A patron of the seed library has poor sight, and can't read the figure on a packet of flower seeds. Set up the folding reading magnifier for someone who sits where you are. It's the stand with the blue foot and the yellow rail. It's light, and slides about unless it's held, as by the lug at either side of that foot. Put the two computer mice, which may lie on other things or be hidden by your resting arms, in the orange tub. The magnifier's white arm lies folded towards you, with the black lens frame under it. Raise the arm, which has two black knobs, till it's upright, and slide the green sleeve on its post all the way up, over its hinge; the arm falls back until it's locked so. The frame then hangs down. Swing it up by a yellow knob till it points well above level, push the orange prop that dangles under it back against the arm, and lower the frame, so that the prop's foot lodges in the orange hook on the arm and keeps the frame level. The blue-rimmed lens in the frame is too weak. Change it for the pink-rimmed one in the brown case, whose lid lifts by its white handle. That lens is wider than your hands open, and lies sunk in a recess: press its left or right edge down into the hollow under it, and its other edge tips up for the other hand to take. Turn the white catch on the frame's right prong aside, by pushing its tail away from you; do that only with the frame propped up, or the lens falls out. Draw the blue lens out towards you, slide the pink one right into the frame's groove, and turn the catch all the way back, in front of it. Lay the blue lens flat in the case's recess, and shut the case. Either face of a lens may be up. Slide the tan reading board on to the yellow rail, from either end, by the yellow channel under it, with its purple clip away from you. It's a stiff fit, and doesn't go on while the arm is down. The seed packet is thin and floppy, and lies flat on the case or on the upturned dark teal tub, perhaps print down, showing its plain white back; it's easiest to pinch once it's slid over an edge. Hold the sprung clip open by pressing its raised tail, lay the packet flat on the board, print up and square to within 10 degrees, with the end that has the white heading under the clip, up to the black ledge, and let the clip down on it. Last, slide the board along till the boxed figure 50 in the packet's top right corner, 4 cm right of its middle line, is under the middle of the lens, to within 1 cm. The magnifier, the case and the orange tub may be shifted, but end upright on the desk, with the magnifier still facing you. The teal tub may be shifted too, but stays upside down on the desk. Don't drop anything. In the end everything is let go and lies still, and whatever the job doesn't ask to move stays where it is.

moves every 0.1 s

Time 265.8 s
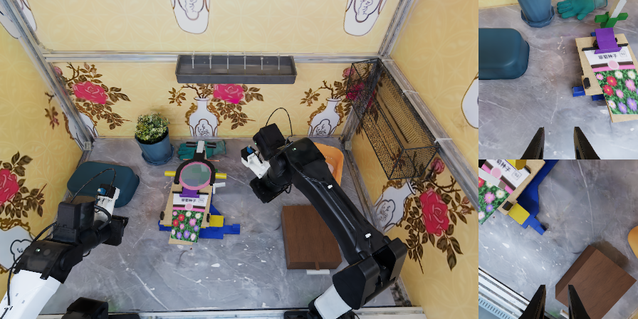C550 R519669358481595526576498565022 L419683346512571569598500482029

R477501511503472494500
R476502510503472495500
R476502510503471495500
R476504509503472495500
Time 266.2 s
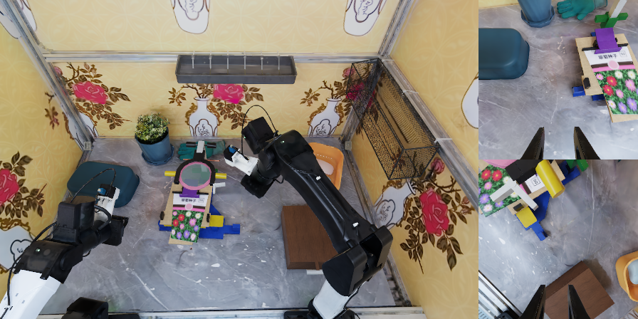C550 R512667362478594526555490583022 L419683346512571569598500482029

R475504508504471494500
R474505507504471494500
R474505507504471494500
R476506507503473495500
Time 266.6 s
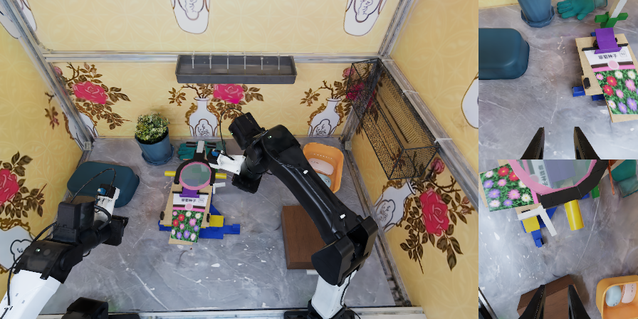C550 R504666365475593526529482594022 L419683346512571569598500482029

R479507506502477495500
R483508504501480496500
R488508502500486497500
R490509501499488497500
